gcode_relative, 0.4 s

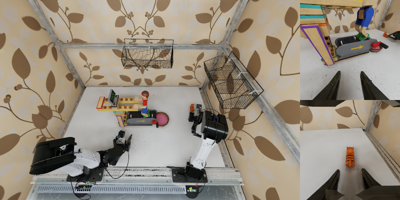R 433 -420 36, 91 -9 -41, -10 -99 -1, 52. L 214 73 97, 91 -31 -28, -32 -95 -1, 48. Camera -112 -76 867, 63 1 -78, 1 -100 0

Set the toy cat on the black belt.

T1 G91 G1 X21.7 Y-2.1 Z-9.1 A0.0 B0.0 C0.0 S52.9
T2 G91 G1 X0.0 Y0.0 Z0.0 A0.0 B0.0 C0.0 S47.6
